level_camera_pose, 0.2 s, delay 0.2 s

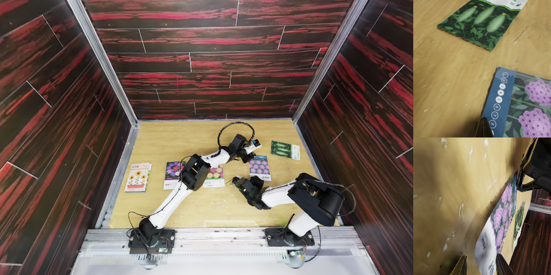R 251 870 399, 30 55 78, 20 -83 51, 31. L 274 877 564, 82 53 21, 25 -1 -97, 0. Camera 892, -1 78 63, 100 2 0
R563717350530555578520417551031 L569719391582553521525499403000

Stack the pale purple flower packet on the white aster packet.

R563716361527555579522416550032 L567724390580557520526498403000
